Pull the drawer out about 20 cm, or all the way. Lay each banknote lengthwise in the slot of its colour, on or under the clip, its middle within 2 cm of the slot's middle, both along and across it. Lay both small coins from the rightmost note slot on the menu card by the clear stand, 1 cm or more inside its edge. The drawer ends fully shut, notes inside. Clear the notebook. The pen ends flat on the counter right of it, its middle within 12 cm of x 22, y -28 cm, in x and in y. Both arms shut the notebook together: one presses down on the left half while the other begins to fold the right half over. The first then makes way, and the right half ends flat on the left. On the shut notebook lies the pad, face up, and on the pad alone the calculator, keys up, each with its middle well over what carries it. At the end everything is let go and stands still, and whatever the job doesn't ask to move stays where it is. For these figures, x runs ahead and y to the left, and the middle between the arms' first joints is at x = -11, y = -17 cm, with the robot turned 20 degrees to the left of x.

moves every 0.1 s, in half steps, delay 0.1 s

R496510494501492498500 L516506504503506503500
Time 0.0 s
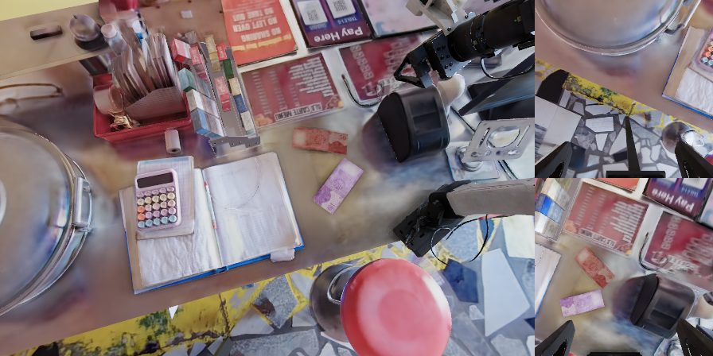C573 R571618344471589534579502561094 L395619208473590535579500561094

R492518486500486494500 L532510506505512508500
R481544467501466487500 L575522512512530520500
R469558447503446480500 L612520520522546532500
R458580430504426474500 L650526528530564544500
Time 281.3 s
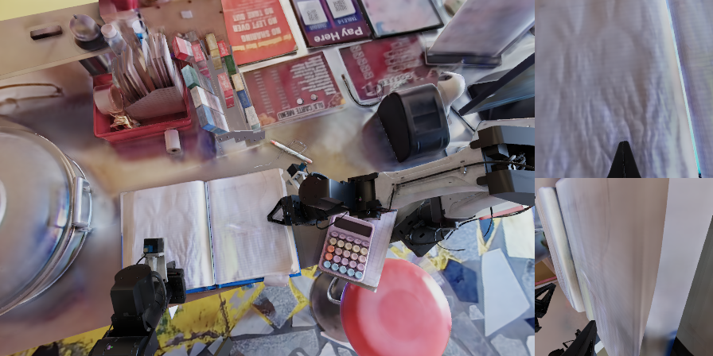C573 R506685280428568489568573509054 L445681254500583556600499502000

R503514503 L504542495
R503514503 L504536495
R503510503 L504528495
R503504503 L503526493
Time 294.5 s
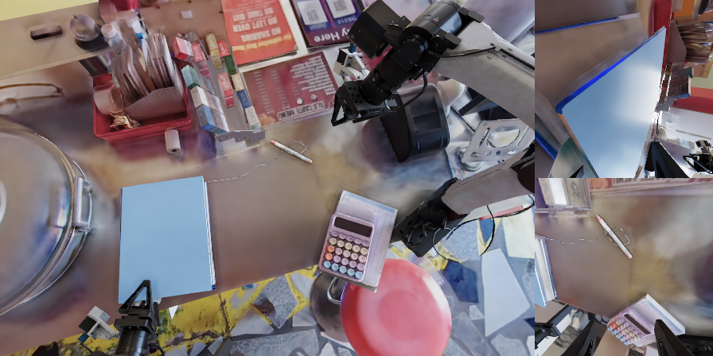C573 R543645327468594489590533529054 L433678241501543590508410543052

L504504452487498501500
L502516439480498501500
L504528435476498501500
L504540435472498500500
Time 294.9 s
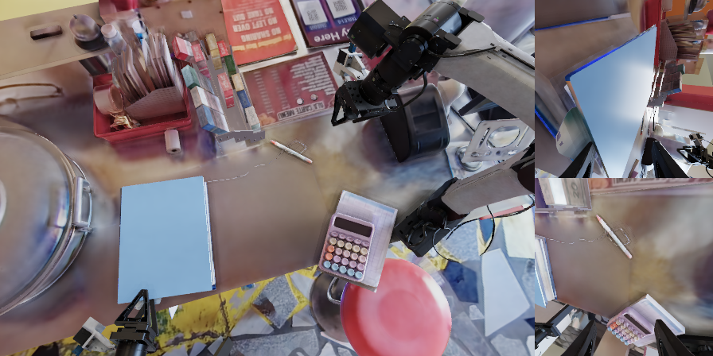C573 R543645327468594489590533529054 L434672236501540592509409540052

L506552445468498498500
L506562451467498496500
L504562461469498497500
L499554470474498496500
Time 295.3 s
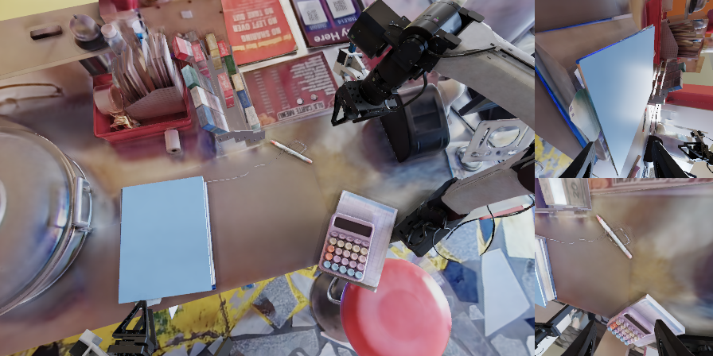C573 R543645327468594489590533529054 L435672231501543590509410543052

L499544476479498498500
L497536480483498500500
L498532482485498501500
L498532484485498501500
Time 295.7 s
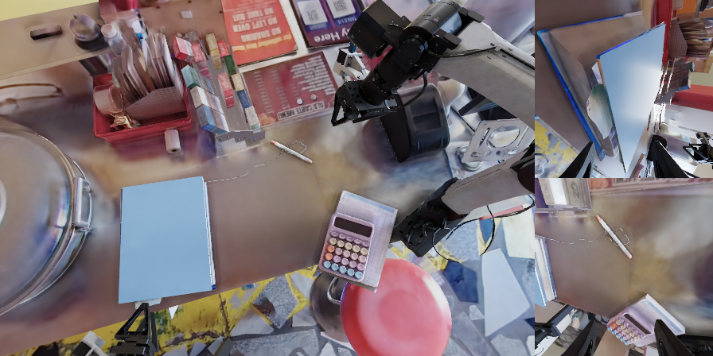C573 R543645327468594489590533529054 L435674230501547588508412546052

L497528486487496501500
L495520490489496500500
L495514492493496502500
L497506497
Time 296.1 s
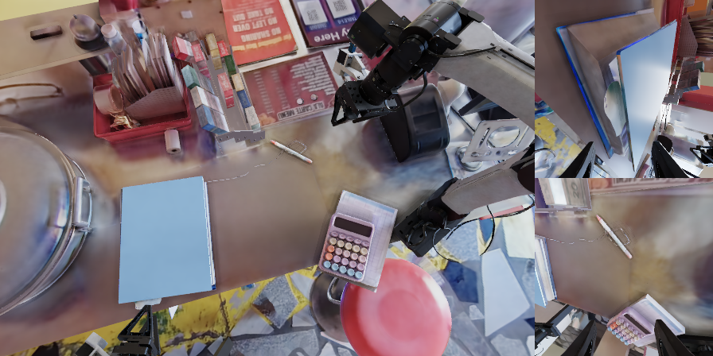C573 R543645327468594489590533529054 L436677228502551586508414551052

hold
hold
hold
hold
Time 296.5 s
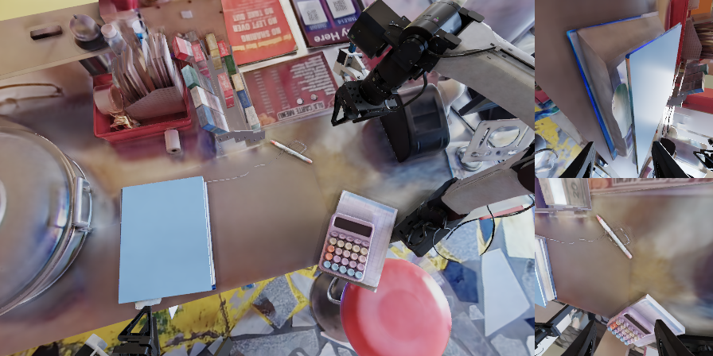C573 R543645327468594489590533529054 L435678227500553585508415552052

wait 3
L504490501500504504500
L508484501501506509500
L526460499500520528500
L541438499498530544500
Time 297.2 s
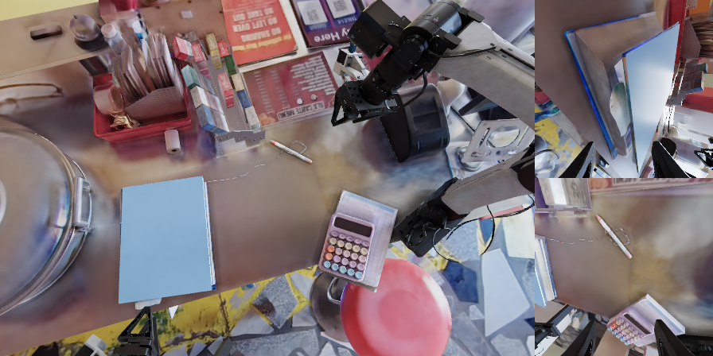C573 R543645327468594489590533529054 L436677227500552585511415552052

L556422498499542564500
L562426494498548578500
L570456486497550591500
L570478484498550598500
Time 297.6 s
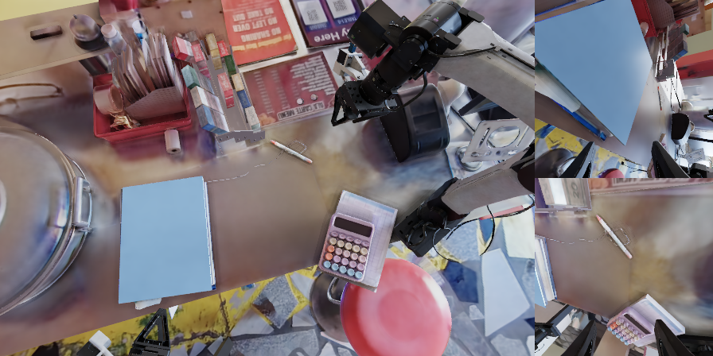C573 R543645327468594489590533529054 L448663228507547588548421539052

L569484488506552605500
L563474497515550606500
L564468506523550607500
L570468512526548609500
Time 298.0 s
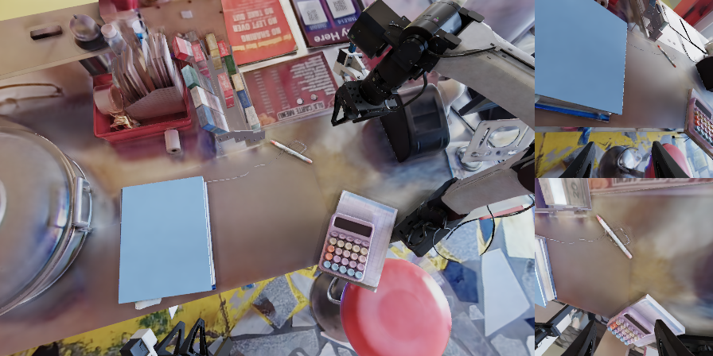C573 R543645327468594489590533529054 L464663225514551585588455512052

L579472518532546607505
L588468523538546602505
L598468529546544597506
L607468533550542592500
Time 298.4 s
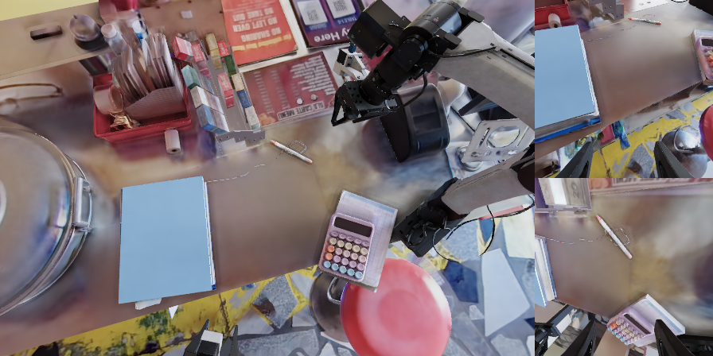C573 R543645327468594489590533529054 L479667223515552584597509477057

L619472535553542589500
L629470537555542586500
L636466536557544580505
L643468534556546577505
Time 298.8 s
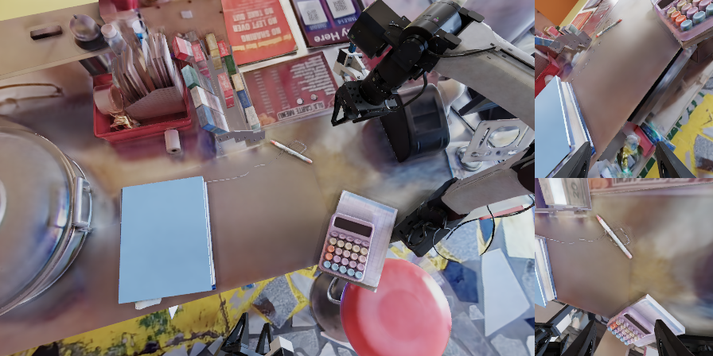C573 R543645327468594489590533529054 L497673225515546588568560457061

L637478534554542572506
L633488534551540569500
L617500537547532557500
L607510539544528547500
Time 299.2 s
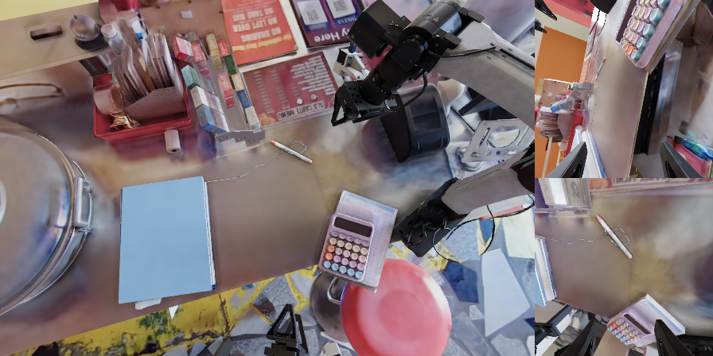C573 R543645327468594489590533529054 L517677229521535591525588461067

L593520542541522533500
L585528546537518525500
L573526543535514516500
L568522541531514508500
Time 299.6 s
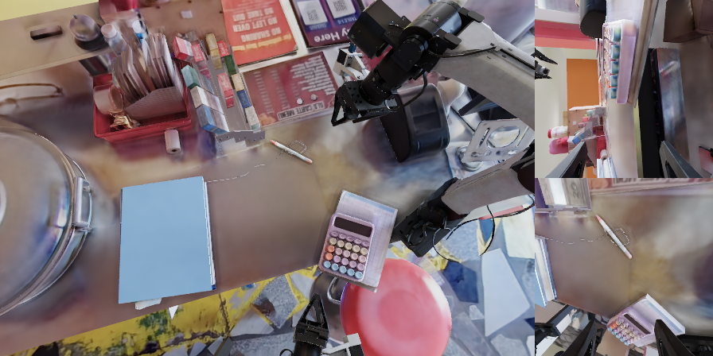C573 R543645327468594489590533529054 L530686235526526593498597474067

L550510532525512503500
L537502527518508498500
L524492516512506496500
L518490509509504493500
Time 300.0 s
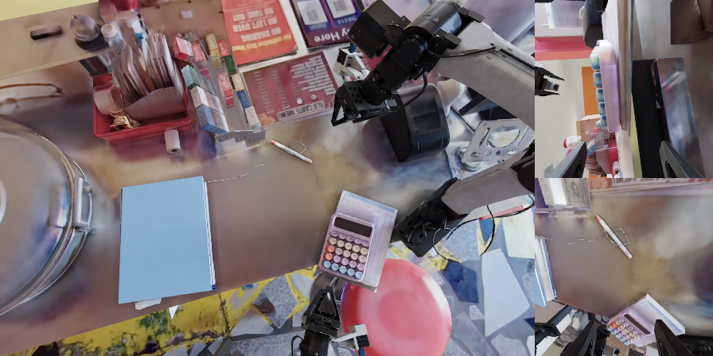C573 R543645327468594489590533529054 L537690239529517594491598484067

L511496504504504495500
L509502505
L507506505
L507506505
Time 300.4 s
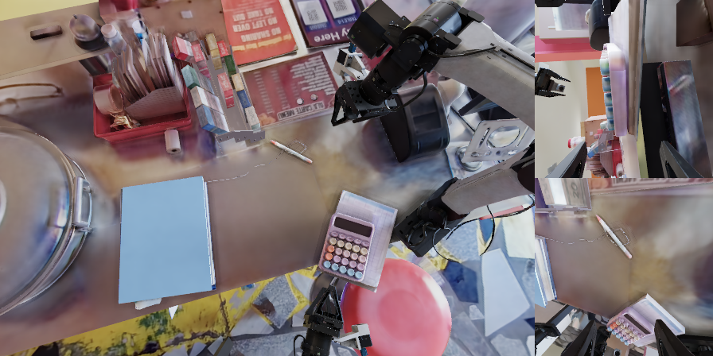C573 R543645327468594489590533529054 L538689240530515594492599487067

L505506504
L506502502
hold
hold
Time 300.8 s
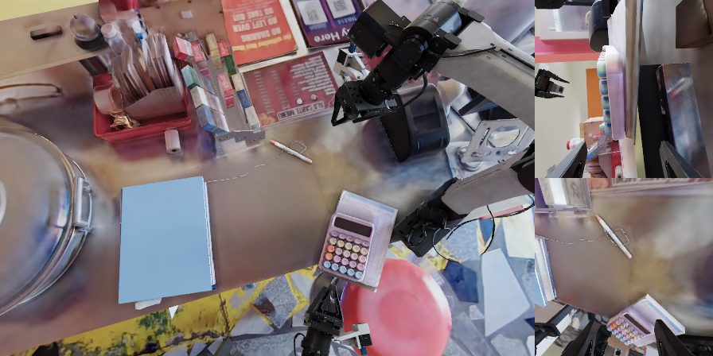C573 R543645327468594489590533529054 L538689240531515594493599487067

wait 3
L500500504
L501502509501500498500
L507502522503500497500
L509504531
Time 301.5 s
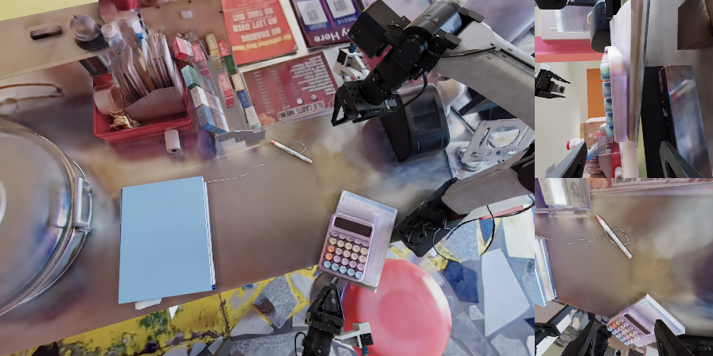C573 R543645327468594489590533529054 L539689241531514594494599488067

L514502542506500500500
L516500547506500500500
L516500547508502501500
L516502543507502503500
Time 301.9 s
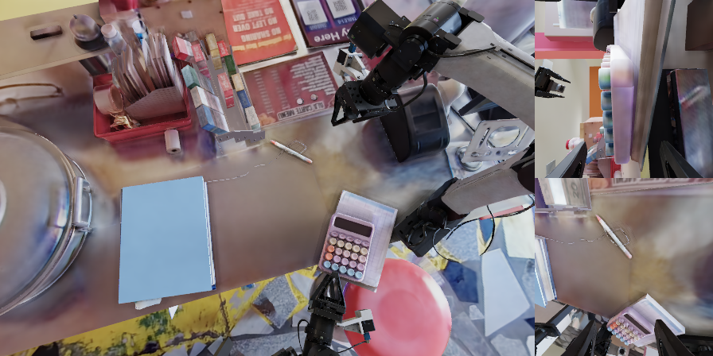C573 R543645327468594489590533529054 L541689248530510595497599490067

L511502526505504504500
L510502513503504503500
L507500503500504504488
L506500500501502503488
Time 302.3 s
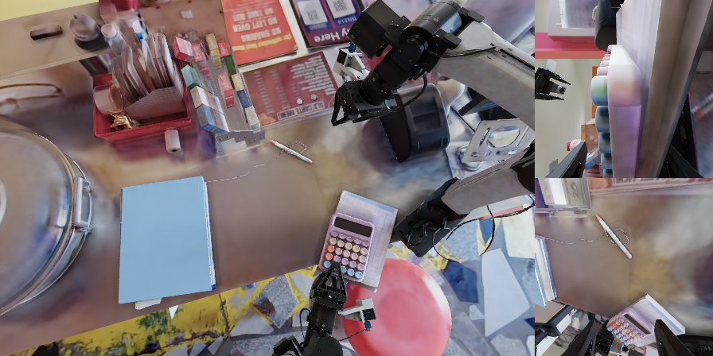C573 R543645327468594489590533529054 L542689253530508595497600492065

L503498499500502504477
L503498499500500504484
L501498498500500504476
L501494498501500503484
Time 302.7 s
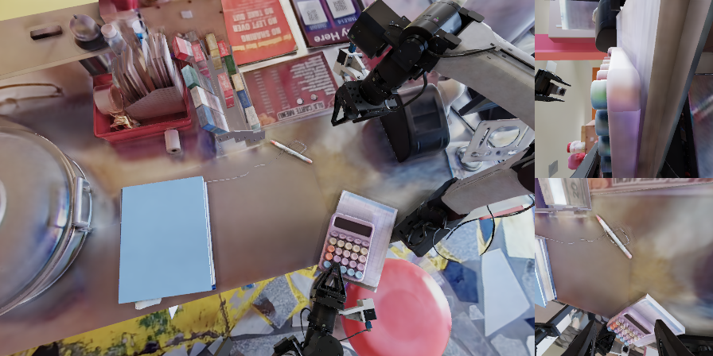C573 R543645327468594489590533529054 L542689253531508595497600492038

L501492498501500503464
L501494498501500503465
L501496498500500504465
hold
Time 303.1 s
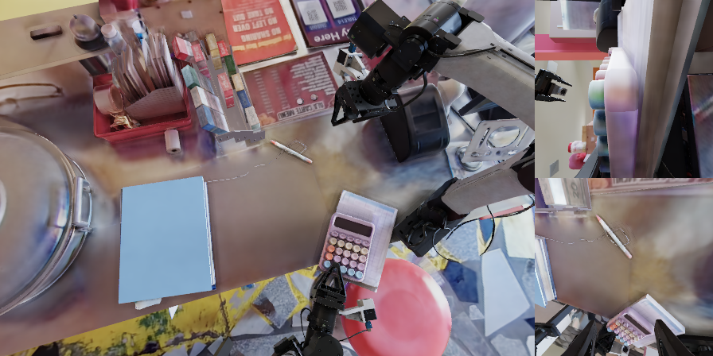C573 R543645327468594489590533529054 L543689253531508595497600493035

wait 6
L498496499
L497494501
L496482499
L494472498502500501490
L484456496
L478442496
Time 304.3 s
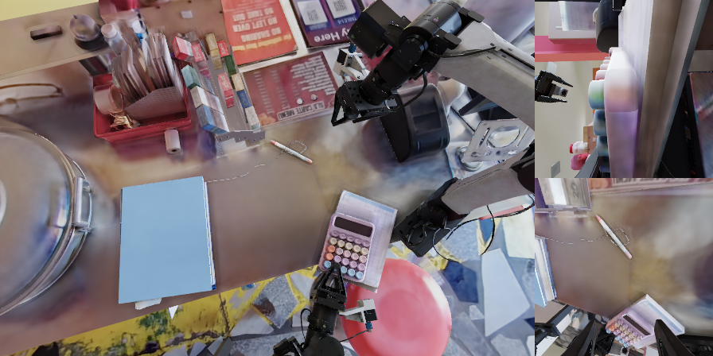C573 R543645327468594489590533529054 L542687253531509595495600492035

L465426495504498495490
L457412500505496491490
L456408502507494488490
L459404506509494482490
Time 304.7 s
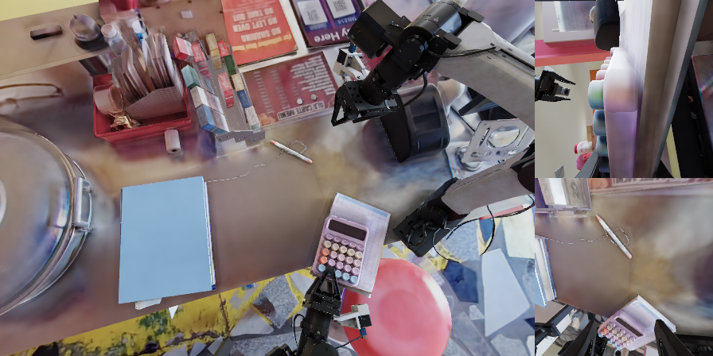C573 R543645327468594489590533529054 L536682251530514594488599490035

L474414507512494479490
L484420507513496477490
L497424507515498473490
L499428508515498472490
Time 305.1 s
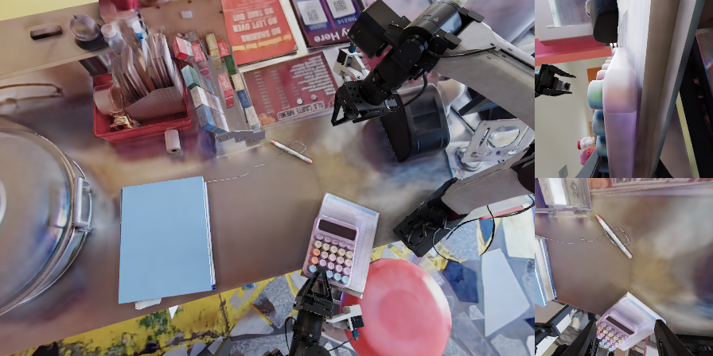C573 R543645327468594489590533529054 L531679250528516595484598488034

L503430510515498472490
L503430510516498470490
L503430510516498470490
L503430510516498470490
L505430508515498472490
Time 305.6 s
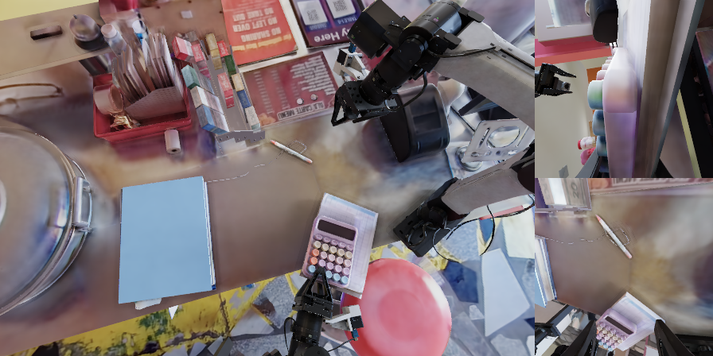C573 R543645327468594489590533529054 L531678251528517595483598488034

L506434507515498472490
L507442505513498473490
L506456502511498476490
L506468502509500482490
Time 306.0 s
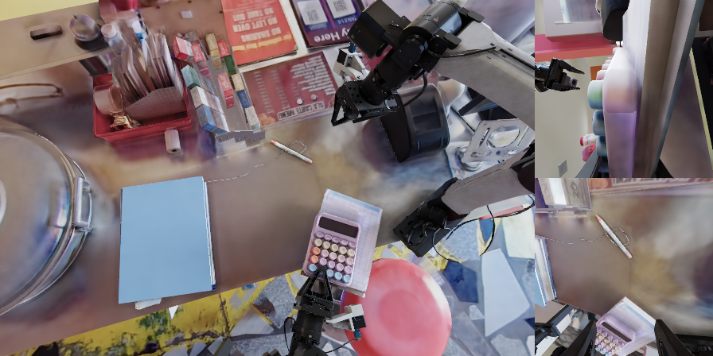C573 R543645327468594489590533529054 L531673251528512595489599491034

L504476501507500488490
L504484501505500493490
L502494501
hold
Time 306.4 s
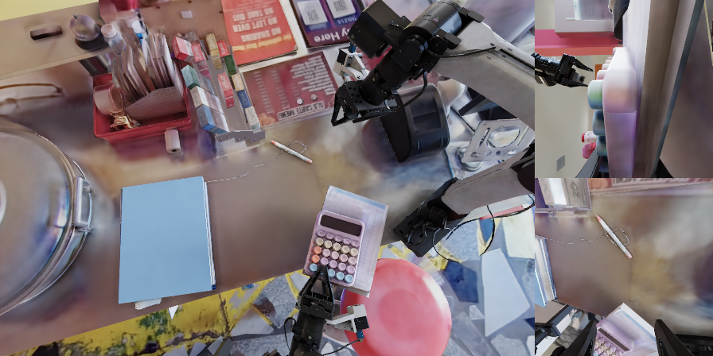C573 R543645327468594489590533529054 L531670252529507596496600494034

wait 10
L502504501
L491500501
L482494502499498502490
L454482503
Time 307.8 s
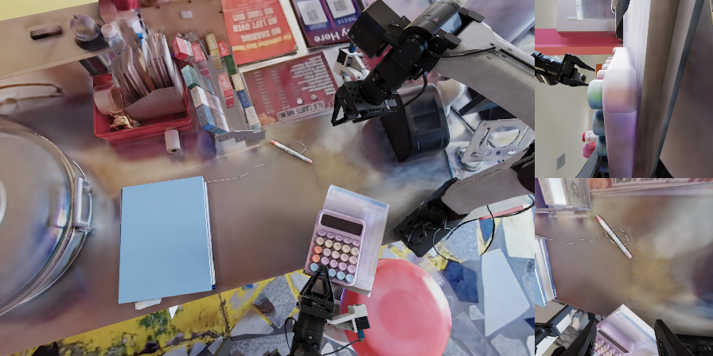C573 R543645327468594489590533529054 L531669252528506596497600495034

L425468505499496502490
L394452508499494502490
L382444510
L379448507499498502490
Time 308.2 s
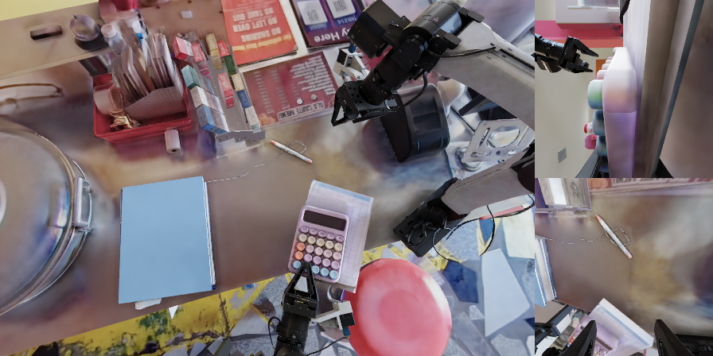C573 R543645327468594489590533529054 L519663254524505597498600495034

L382460501
L380478499493506506490
L379492496493508508490
L375504497493512508490
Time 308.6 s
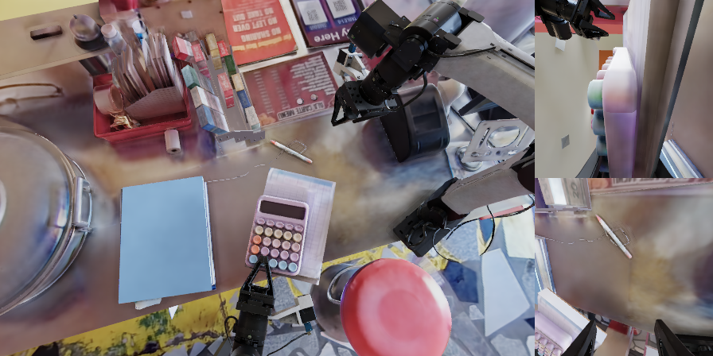C573 R543645327468594489590533529054 L496652256518503598500600497034

L376512495491514507490
L378516494491518507490
L386514490492520505490
L394514487494526504490
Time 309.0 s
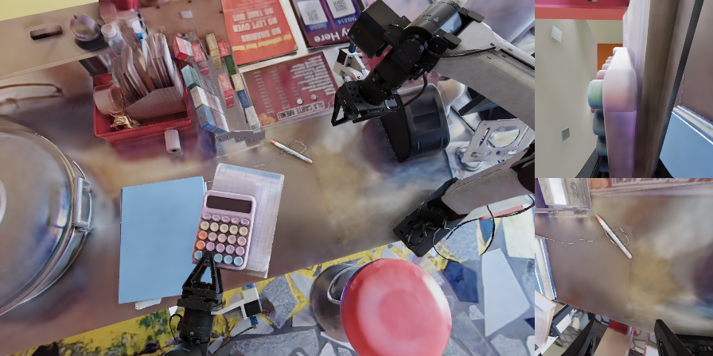C573 R543645327468594489590533529054 L470650259514504599500600496034

L400518483492528503490
L404522478492532505490
L407524475492536505490
L410522472492538505490
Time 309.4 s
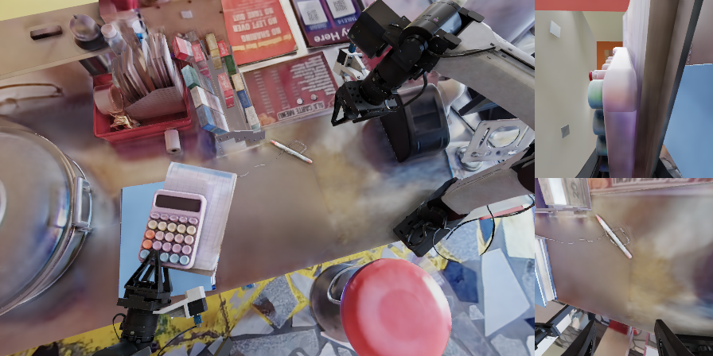C573 R543645327468594489590533529054 L444650258514505599499600495034

L412520477492542503490
L417528481492542503490
L421540478489542500490
L447562477487538499490
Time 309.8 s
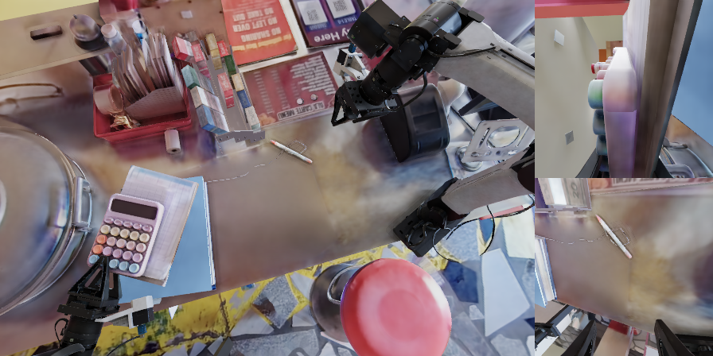C573 R543645327468594489590533529054 L421648256521504598494600498034

L468578477486536497490
L493590480486532492490
L505592481488528491490
L513572484490522492490
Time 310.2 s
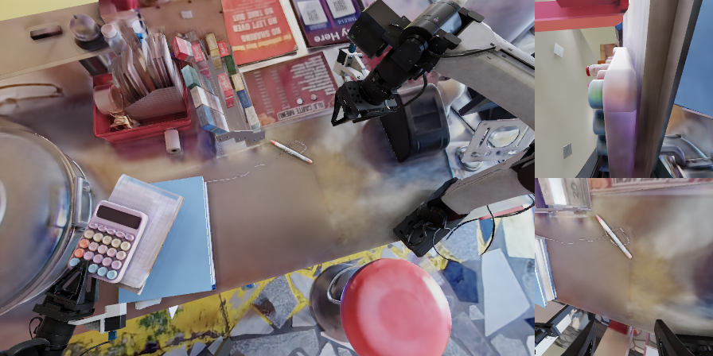C573 R543645327468594489590533529054 L411655254530506595491600496034

L512554485494518493490
L513536488494514493490
L515532489492512493490
L515534489489510489490
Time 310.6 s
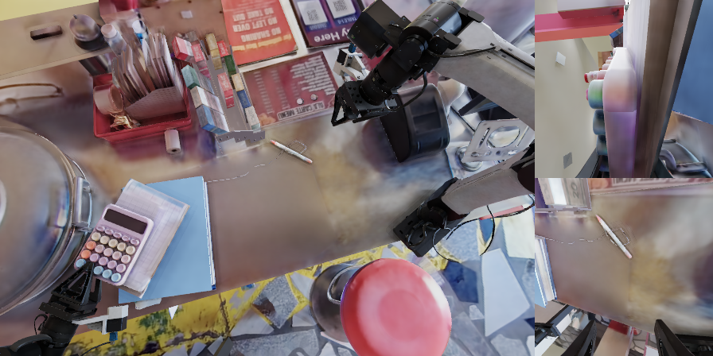C573 R543645327468594489590533529054 L410659254535506593488599498034

L515536489488508487490
L513536488488508487490
L513536490487508484490
L511536489486506486490
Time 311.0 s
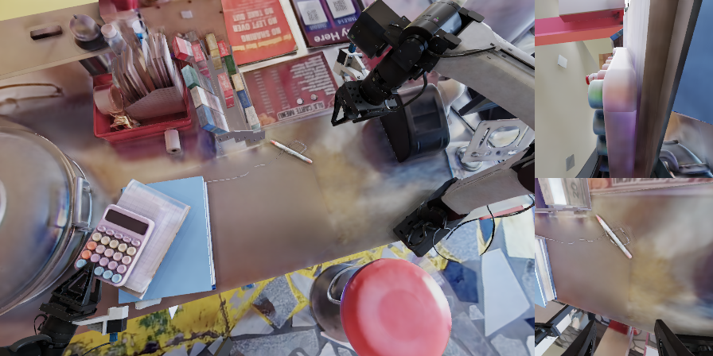C573 R543645327468594489590533529054 L411659253537506593488599499034

L509530493488504487490
L507520494491502490490
L506514496494502493490
L504508495
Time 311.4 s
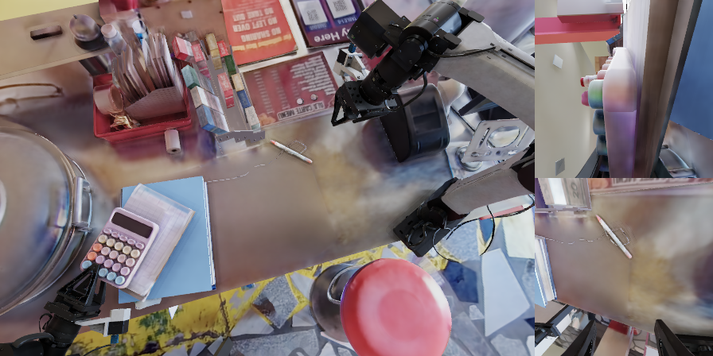C573 R543645327468594489590533529054 L412662253539508592492600495034

L503506497
L503502497
hold
hold
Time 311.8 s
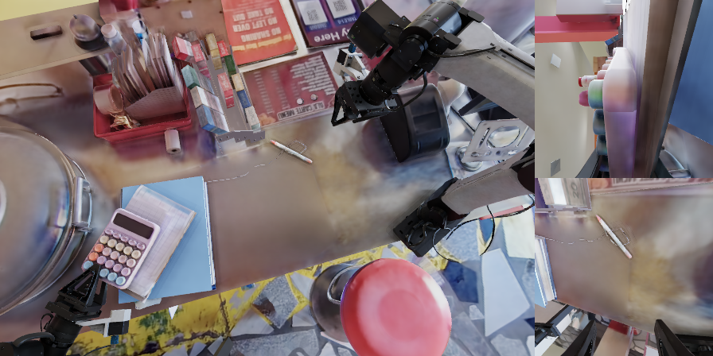C573 R543645327468594489590533529054 L412663252539509592494600493034

L503502499
L502504501
L500518500
L500532500499500502490
L500538500
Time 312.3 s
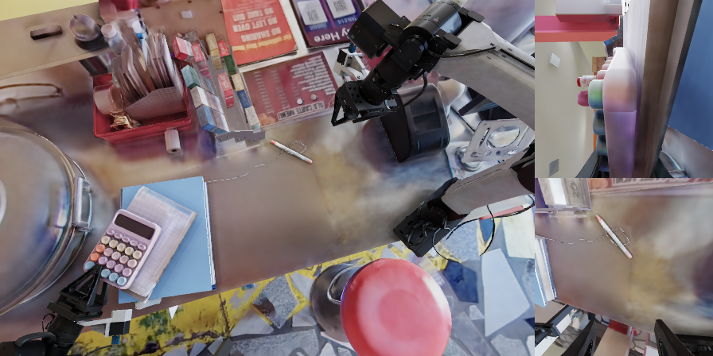C573 R543645327468594489590533529054 L412665252539509591495600492034

L500532500
L499520502503498508490
L499518502
L499516502
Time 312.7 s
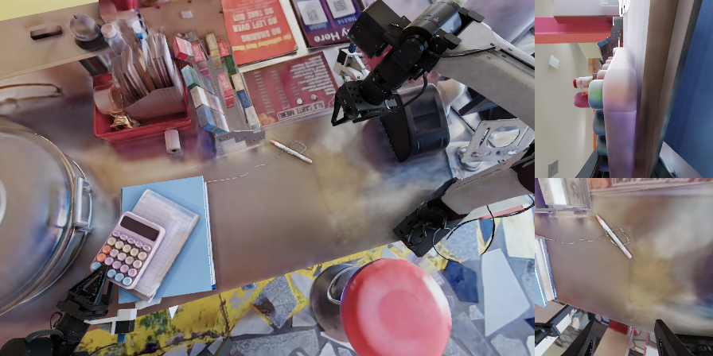C573 R543645327468594489590533529054 L413670252540509591493599493034

L499514502
L497514501
L497514501
L499516502498498499509
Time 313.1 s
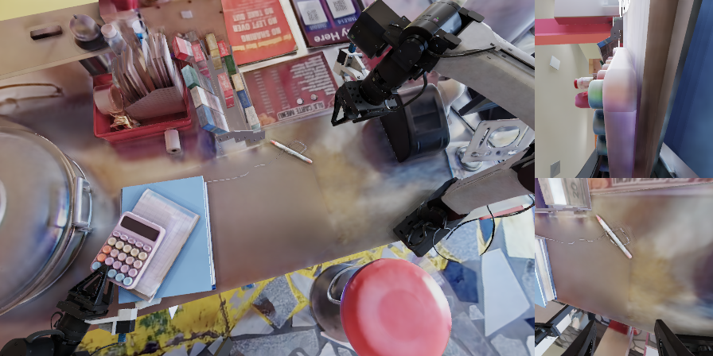C573 R543645327468594489590533529054 L413670252540509591492599493034

L499516502
L499516502496498499518
L497512501496498499517
L497510501496498499526
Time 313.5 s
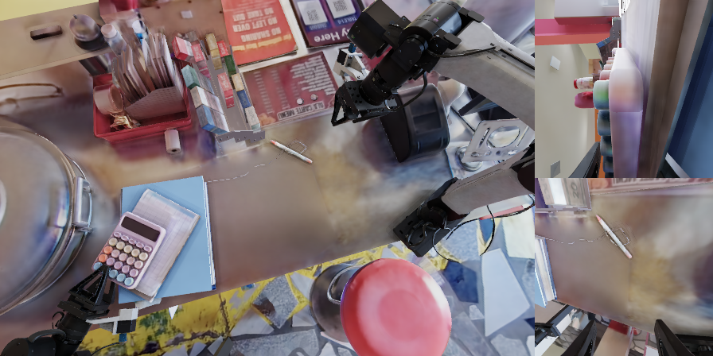C573 R543645327468594489590533529054 L413671252540509591492600494046

L497508501498496499517
L497508501498496499509
L497510501
L497512501
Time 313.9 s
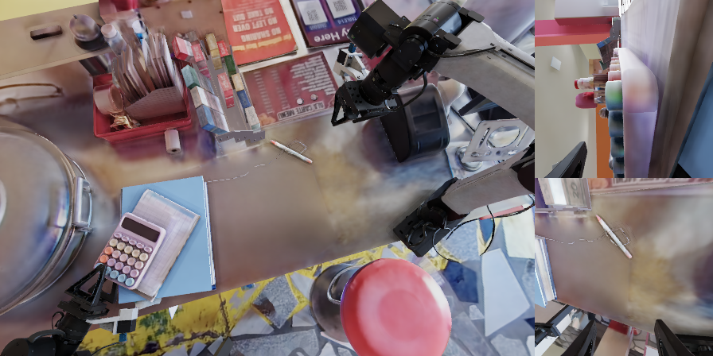C573 R543645327468594489590533529054 L413671252540509591492599494068

L498510499
L498506499
hold
hold
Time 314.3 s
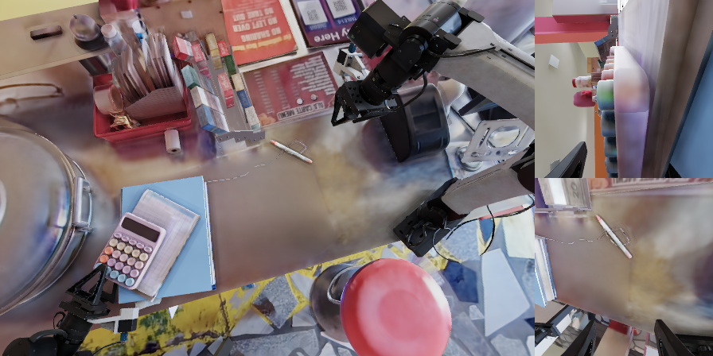C573 R543645327468594489590533529054 L412672252539509592492599493068

hold
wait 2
L499500497
L498500493498502499500
L493500480494502498500
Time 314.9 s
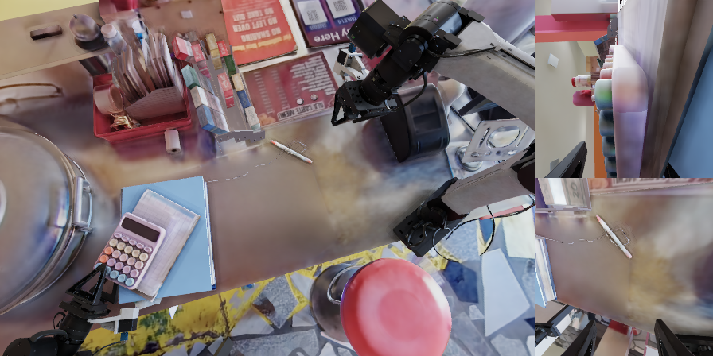C573 R543645327468594489590533529054 L412672252538510592493599493068

L486500465493500497500
L480492447490498492500
L481484439489496489500
L486468443482492485500
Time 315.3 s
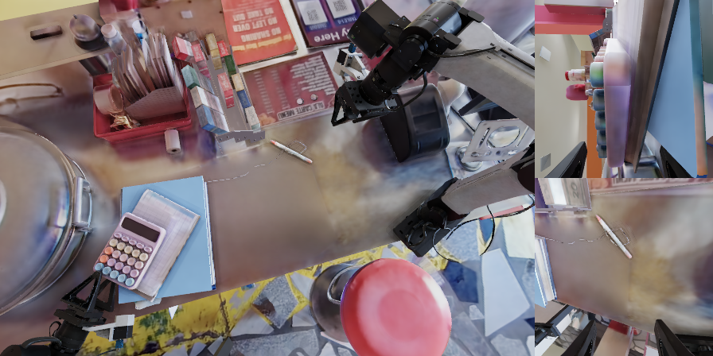C573 R543645327468594489590533529054 L408674247535513593496599487068

L492456448477488481500
L503438465476488480500
L508436475474486479500
L508458486476488480500
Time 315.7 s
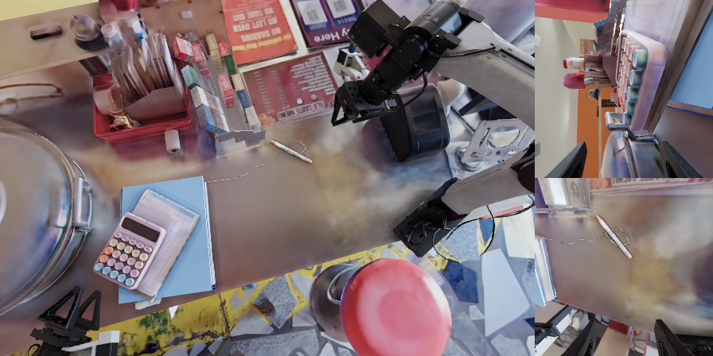C573 R543645327468594489590533529054 L406665240529519594503598479068

L501474492481490484500
L500490496487494489500
L499494497492498493500
L497486501
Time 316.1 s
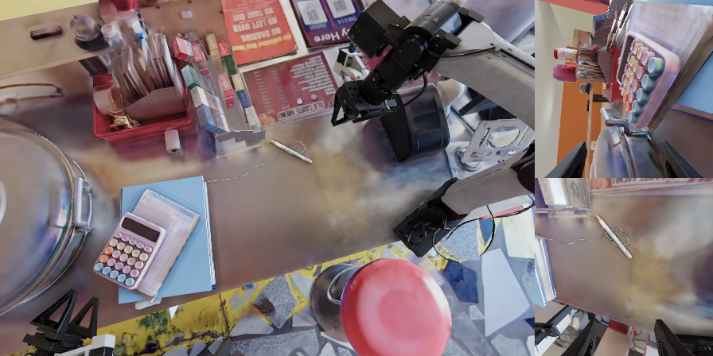C573 R543645327468594489590533529054 L406662238526526593511595471068

L497478503
L494476504
L494474504504502506500
L496476505504502506500
